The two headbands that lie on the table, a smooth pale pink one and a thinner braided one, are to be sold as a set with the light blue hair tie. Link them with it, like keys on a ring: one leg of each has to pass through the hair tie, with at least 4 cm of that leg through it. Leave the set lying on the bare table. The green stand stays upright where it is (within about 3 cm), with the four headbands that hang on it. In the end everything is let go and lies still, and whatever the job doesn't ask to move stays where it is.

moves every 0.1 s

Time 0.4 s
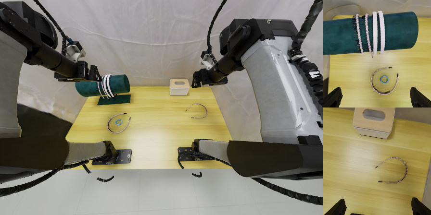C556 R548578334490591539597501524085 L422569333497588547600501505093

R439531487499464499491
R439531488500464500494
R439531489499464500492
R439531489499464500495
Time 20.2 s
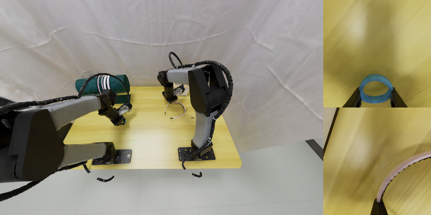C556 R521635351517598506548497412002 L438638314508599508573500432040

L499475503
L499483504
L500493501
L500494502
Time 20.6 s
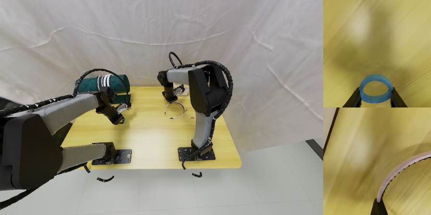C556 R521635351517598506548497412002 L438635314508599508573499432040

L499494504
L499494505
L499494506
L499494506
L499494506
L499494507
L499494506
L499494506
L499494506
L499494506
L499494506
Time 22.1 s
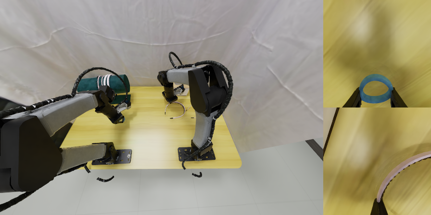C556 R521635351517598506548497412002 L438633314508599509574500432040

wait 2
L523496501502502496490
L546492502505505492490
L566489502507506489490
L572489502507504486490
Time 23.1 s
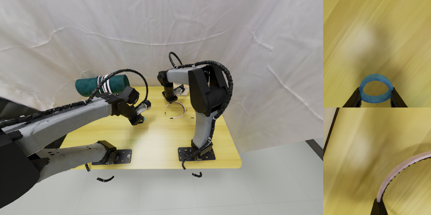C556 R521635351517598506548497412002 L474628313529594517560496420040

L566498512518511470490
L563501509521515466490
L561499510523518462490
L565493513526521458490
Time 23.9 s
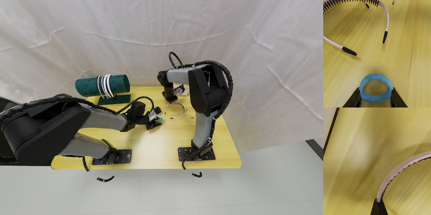C556 R521635351517598506548497412002 L503638315581555521531491405040

L529489505517512475490
L517486501513508483490
L506487497508504491490
L504489496506503494490
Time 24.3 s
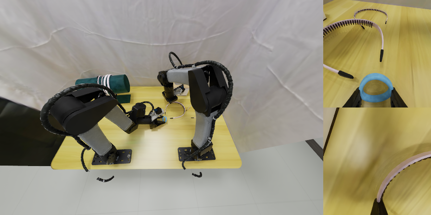C556 R521635351517598506548497412002 L509636317589541521524497403040

L502493495504502496490
L501496494503502497490
L500498494502502497490
L500498495502502497490
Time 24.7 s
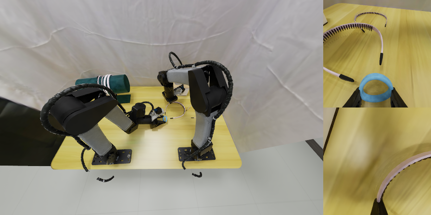C556 R521635351517598506548497412002 L509635317590539521523498403040

L500498495502502498490
L499500494502502498490
L499500494
L499500494
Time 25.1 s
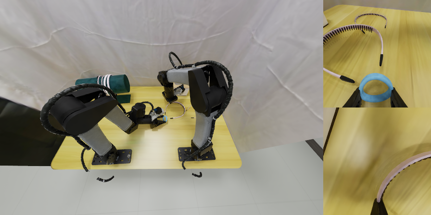C556 R521635351517598506548497412002 L509635317590538521523498403040

L499500494
L499501495
L499500495
L499501494
L499501494
L499501494
L499501494
L499501494
L499501495
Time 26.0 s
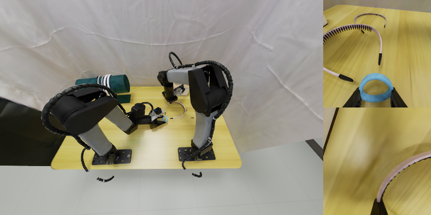C556 R521635351517598506548497412002 L509635316590538521523498403040

L500499497
L500500497
L500500497
L500500497
R494502500 L500500498500501499490
R488505500500499500499 L500500499500500500490
R482506499
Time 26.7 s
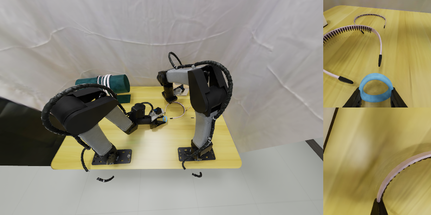C556 R520635351517598507549497413002 L509635316590538521523498403040

R478508499500498500499
R476507500
R475507501
R472507502
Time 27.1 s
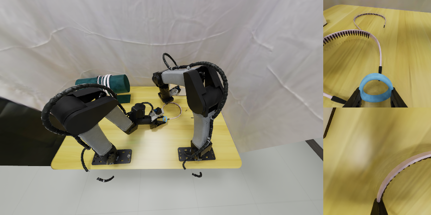C556 R513635350516598508551499414002 L509635316590538520523498403040

R470506501
R469507499498502499499
R470507497498503499499
R478507496498503499499
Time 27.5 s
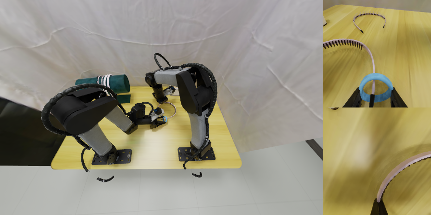C556 R504635350516598509551500414002 L509635316590538520523498403040

R482508495497503499499
R485509496497503499499
R485511496497502499499
R484511496497502499499
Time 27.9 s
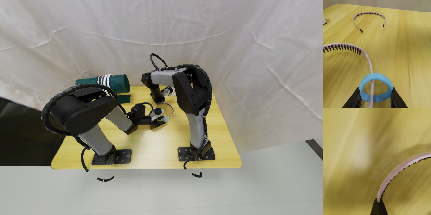C556 R501636349517598508550499413002 L509635316590539520523498403040

R485510496497501500499 L501498502
R488512496496501499499 L501498502
R492514497494501498499 L501498501
R493517498493502498499 L501499501
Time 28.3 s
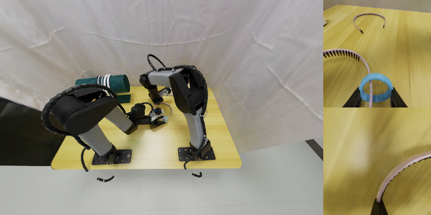C556 R498637349518598507549498413002 L509635316590538520523498403040

R493517498493501498499
R494514496494501499499
R494511496495501499499
R494508496496501500499
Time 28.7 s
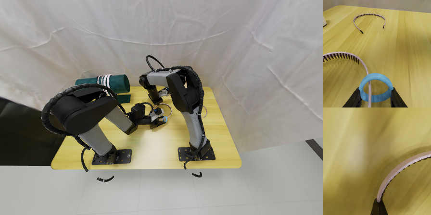C556 R498639349520598505549495413002 L509635316590538520523499403040

R494508497496501500499
R495509496496501500499
R494509496496500500499
R494510496496500501499
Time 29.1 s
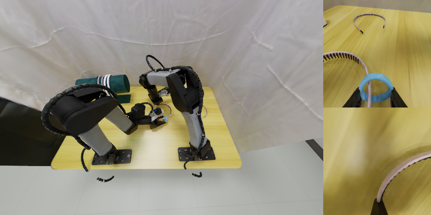C556 R498638349520598505548494413002 L509635316590538521523499403040

R494510496496500501499
R494510496496500501499
R494510497496500500499
R495510497496500500499
R495508497497500500499
R496505497
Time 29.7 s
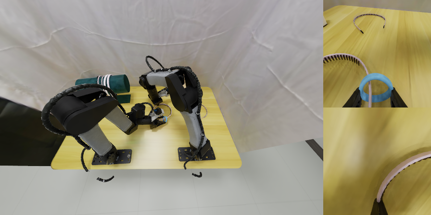C556 R497640349520598503548493413002 L509635316590538521523499403040

R496505497
R496505497
R496505497
R496505497
R495505497
R496505498
R497504499
R498503500
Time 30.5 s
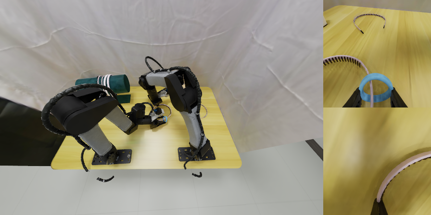C556 R497640348520598502549492413002 L509635316590538521523499403040

R498503500
R498502500
R498503500
R498502500
R498502500499501500535
R498502500499501500535
R498502500499501500524
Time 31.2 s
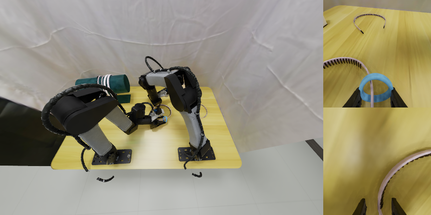C556 R496640349520598502549492413035 L509635316590538521523499403040

R499503500
R499503500
R499502499
hold
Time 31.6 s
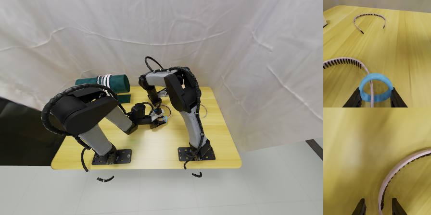C556 R496640349520598502548492413036 L509635316590538521523499403040

R500479500
R501456500
R518449500500490502500
R538452497499480502500
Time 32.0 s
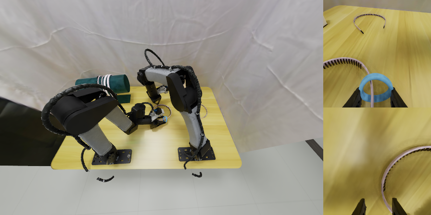C556 R496631349518598503552493415036 L509635316590538521523499403040

R560463493497469502500
R571470498498462503500
R571479502498457505500
R566483505499452506500
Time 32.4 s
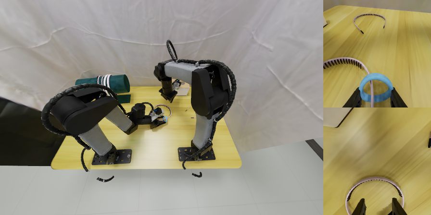C556 R520623347515599502574490434036 L509635316590538521523499403040

R562486508500450507500
R561487507501448507500
R561488507501448506500
R561489506501447506500
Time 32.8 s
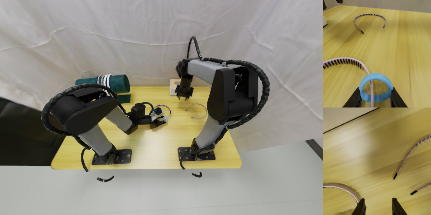C556 R539620347508600502593493465036 L509635316590538521523499403040

R562491506500447505500
R563493504500447505500
R563494503500446504500
R562494503499446504500
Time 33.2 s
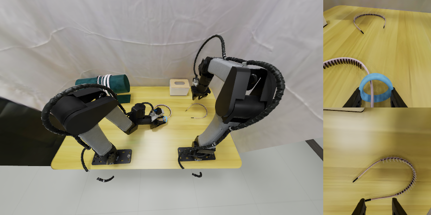C556 R565619348503600501599497512036 L509635316590538521523499403040

R559498505498445503500
R556503504497445502500
R539521501498458502500
R525534501500472502500
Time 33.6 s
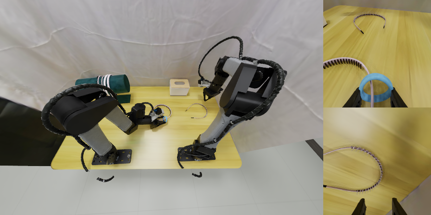C556 R582621348501600497586501551036 L509635316590538521523499403040

R511529502501483502500
R505519505502490502500
R503507508504494501500
R502502506504496501500
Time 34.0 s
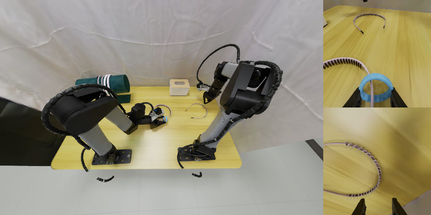C556 R583627348500600496580502560036 L509635316590538521523499403040

R502502504504498501500
R501502503503498501500
R501502503503499501500
R501502502502499501500
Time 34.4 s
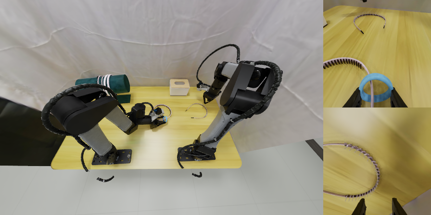C556 R583627348501600497579501561036 L509635316590538521523499403040

R501502502
R501502502
R501502502
R501502502
R501502501
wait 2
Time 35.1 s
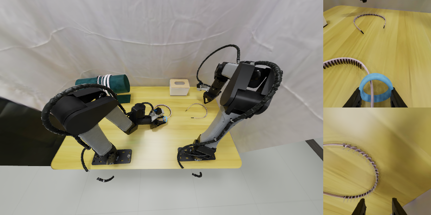C556 R584627349501600497579501561036 L509635316590538521523499403040

hold
hold
hold
hold
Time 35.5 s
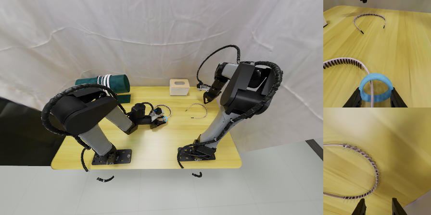C556 R584628349500600498579501561036 L509635316590538521523499403040

hold
hold
R500511500
R501521501501499500500
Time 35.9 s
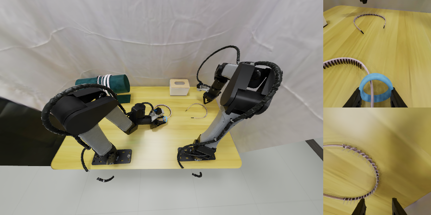C556 R583629348500600498579502561036 L509635316590538521523499403040

R501526501
R503521503
R503519505
R502517505
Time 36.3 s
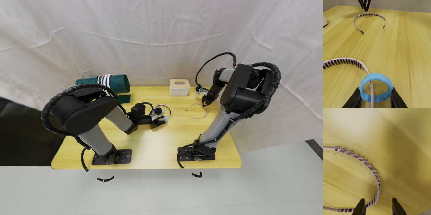C556 R584635348500600498579501562036 L509635316590538521523499403040

R501517504
R501513503
R501512503
R501511502
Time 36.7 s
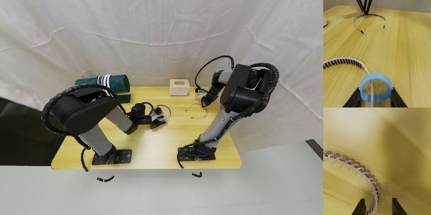C556 R584638348500600499579500562036 L509635316590538521523499403040

R500512501
R500513500
R500513501
R500510501
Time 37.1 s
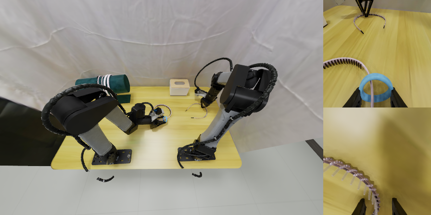C556 R584641348500600499579500562036 L509635316590538521523499403040

R500507500
R500507501
R500507501
R500507501
R500507501
R500507500
R500507500
R500507499
R499507499498500501464
R499507499498500501464
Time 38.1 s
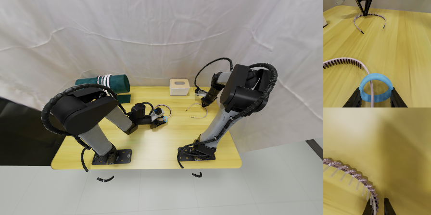C556 R584641349500600500579500562016 L509635316590538521523499403040

R499507498498500501484
R499504497
R499504497
R499504497
R499493498
R499481498
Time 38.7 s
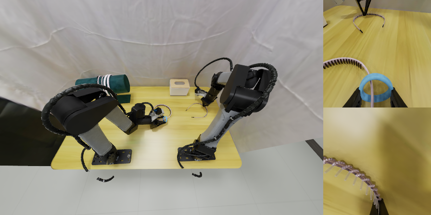C556 R584641349500600500579500562003 L509635316590538521523499403040

R499466498
R500453499
R499460498
R498471495
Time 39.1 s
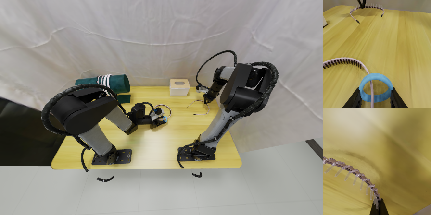C556 R585633350499600499579501562003 L509635316590538521523499403040

R497480493
R498483495
R499483498
R500483500
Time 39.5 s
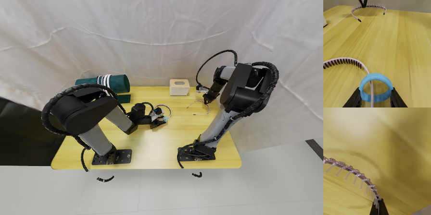C556 R584633349498600496579504562003 L509635316590538521523499403040

R500483500
R500483500
R500483500
R500483500
R500483501
R500483501
R500485501
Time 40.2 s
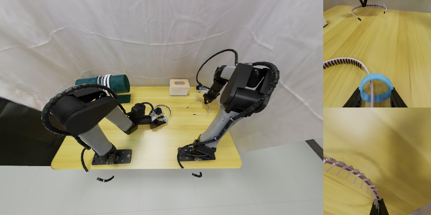C556 R584632348498600496579504562003 L509635316590538521523499403040

R500487501
R500488501
R500488501
R500488501
R500488501
R501489501
R501492501
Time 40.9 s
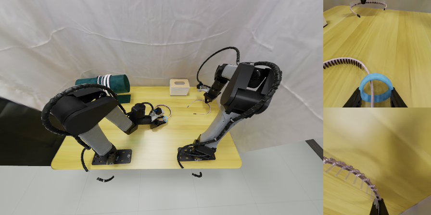C556 R584629349499600498579502562003 L509635316590538521523499403040

R500497500
hold
hold
hold
R491500481500508499498
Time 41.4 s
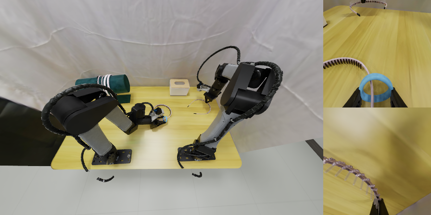C556 R584629348499600499579502562003 L509635316590538521523499403040

R482500462500516499498
R474502444500523499498
R474505443501527499498
R474511447502530499498
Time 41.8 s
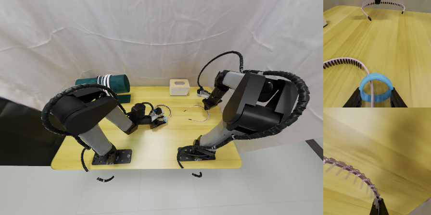C556 R576628330499600499589501545003 L509635316590538521523499403040

R473517449501531499498
R472519450501532499498
R472520451501532498498
R469516462501526498498
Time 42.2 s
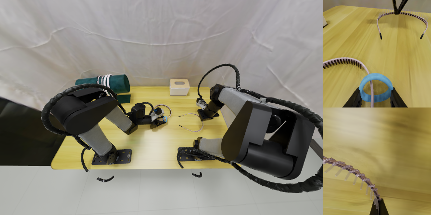C556 R566631312500600500598500519003 L509635316590538521523499403040

R467512472500519499498
R466508483499513499498
R465508485498510499498
R476508489497509499498
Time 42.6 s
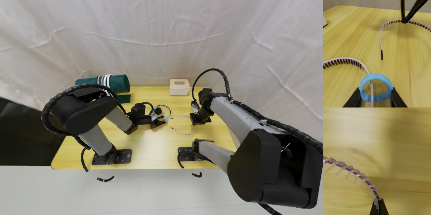C556 R554632308500600503599500512003 L509635316590538521523499403040

R490508491497508499498
R500507494497508498498
R502507495497505498498
R502507495497504498498
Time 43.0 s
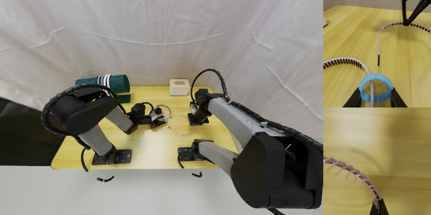C556 R553632307500600502600500507003 L509635316590538521523499403040

R503507495497503498498
R503507495497502498498
R503507495498502498498
R502507495498501498498
R502507496498501498498
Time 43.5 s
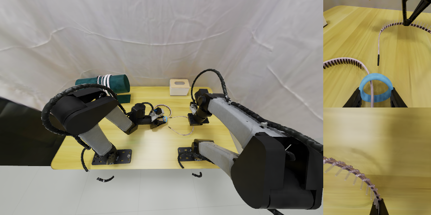C556 R553632307500600502600500506003 L509635316590538521523499403040

R503507496497501498498
R503507496497502498498
R503507496497501498498
R502507496498501498498
R502507496497501498498
R502507496497501498498
R503507496498502498498
R503507496497502498498
R503507496497502498498
R502507496497501498498
R502507496498501498498
R503507496497501498498
R503507496497501498498
R503507496497501498498
R502507496497501498498
R497511496498500498498
R493515496 L500500499
R488516495
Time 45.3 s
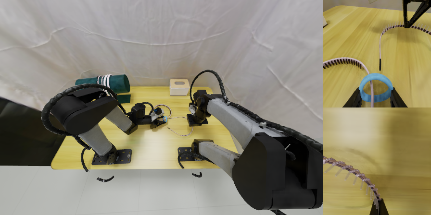C556 R551634306500600501600500508003 L509635316590538521523499403040

R485514497500501498498
R482510498
R481508497501503498498
R479507496501504498498
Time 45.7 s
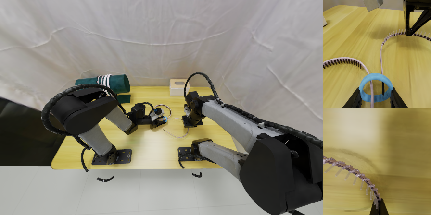C556 R544635305499600501599501511003 L509635316590538521523499403040

R477506496501505498498
R476506495501505498498
R477505496501506498498
R484505498500506498498
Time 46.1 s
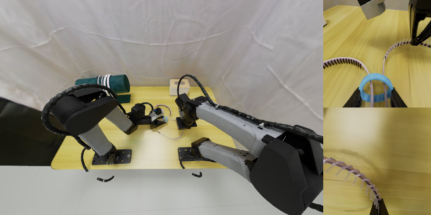C556 R536635302499600501599501512003 L509635316590538520523499403040

R487505500501506499498
R488505503503506500498
R486504504504504501498
R487505504504503502498
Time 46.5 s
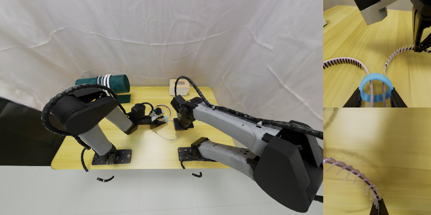C556 R532635301499600502600501510003 L509635316590538520523499403040

R492505504503503501498
R494508504504503504498
R495510503506502506498
R495513501507501509498
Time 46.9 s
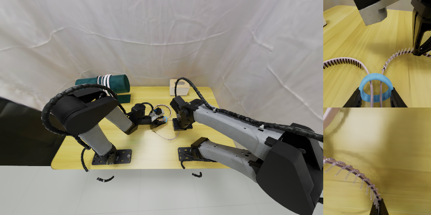C556 R530636301494600506599505509003 L509635316590538520523499403040

R495513502507501508498
R496510504505501506498
R497507506503501503498
R498506506
